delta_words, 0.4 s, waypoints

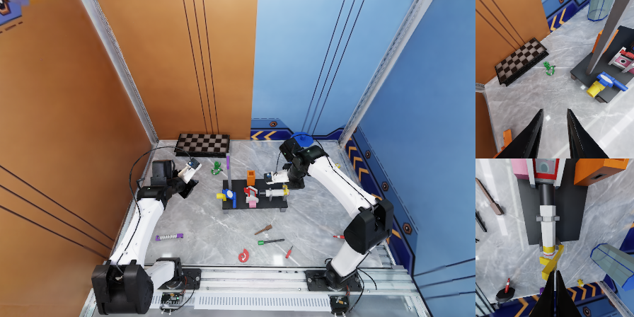R 211 712 457, -2 97 23, -4 -23 97, 2. L -192 691 460, 37 66 65, 75 21 -63, 35. Camera 897, -1 77 64, 100 1 0

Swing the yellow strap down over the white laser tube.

R down 14 near 16 cw 1 tipright 1 open 1 L down 1 away 1 tipaway 0 close 1
